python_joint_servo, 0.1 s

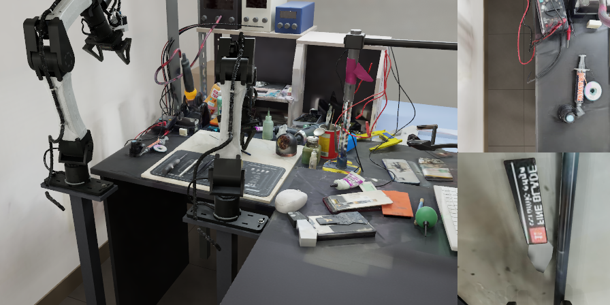R joints 16 122 93 -66 -2 -46, 368 -122 30, -9 0 -100, 87 -48 -8, 27. L joints 12 77 99 -84 5 10, 274 270 302, 46 1 -89, 0 -100 -1, 94. Camera -904 -612 619, 84 35 -41, 39 -92 0
right.servo_j([0.274, 2.131, 1.628, -1.151, -0.029, -0.797])
right.gripper.move(0.027)
left.servo_j([0.204, 1.345, 1.720, -1.472, 0.089, 0.178])
left.gripper.move(0.094)

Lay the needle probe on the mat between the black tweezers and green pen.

right.servo_j([0.270, 2.087, 1.569, -1.067, -0.002, -0.801])
